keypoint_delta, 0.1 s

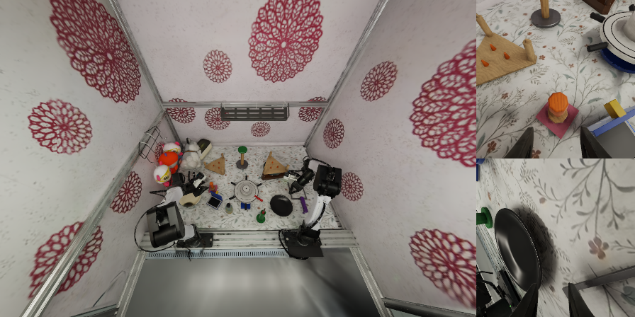R 362 856 408, -55 74 -38, 54 67 51, 28. L -224 793 427, 63 59 51, 63 1 -78, 46. Camera 897, 0 77 64, 100 1 0

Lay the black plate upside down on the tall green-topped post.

R508524494489468483479472467 L501501501505496494501497502
